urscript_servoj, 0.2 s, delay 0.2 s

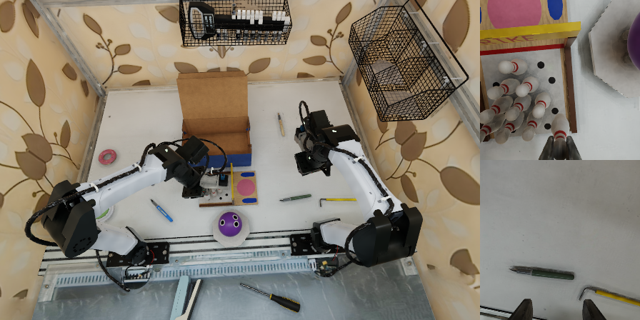R joints 10 70 61 -71 -1 -5, 221 -266 144, 17 5 -98, 25 -97 0, 40. L joints -44 84 58 -53 16 50, 174 72 95, -6 -33 -94, -99 11 2, 11. Camera -141 -33 889, 48 -2 -88, -6 -100 -1
servoj([0.1703, 1.2171, 1.0644, -1.2372, -0.0111, -0.0803]) # right
rq_move(144) # right
servoj([-0.7670, 1.4608, 1.0191, -0.9209, 0.2777, 0.8796]) # left
rq_move(225) # left

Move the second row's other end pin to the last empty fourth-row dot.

rq_move(145) # right
servoj([-0.7579, 1.4454, 1.0149, -0.9098, 0.2660, 0.8822]) # left
rq_move(247) # left
